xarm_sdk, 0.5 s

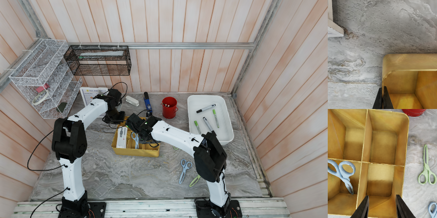R 305 0 129, 43 -3 -90, 1 -100 3, 39. L 439 199 73, 19 -3 -98, -9 -100 1, 3. Camera -124 -59 878, 64 -1 -77, -1 -100 0
right.set_servo_cartesian([305.2, 0.0, 128.5, 177.9, -25.6, 1.4])
right.set_gripper_position(354)
left.set_servo_cartesian([439.2, 198.8, 73.4, 179.3, -11.1, -5.1])
left.set_gripper_position(25)

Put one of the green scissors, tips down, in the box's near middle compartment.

right.set_servo_cartesian([327.9, -60.1, 126.7, 182.5, -26.5, 1.3])
right.set_gripper_position(399)
left.set_servo_cartesian([433.4, 200.5, 69.5, 180.3, -9.9, -5.8])
left.set_gripper_position(0)
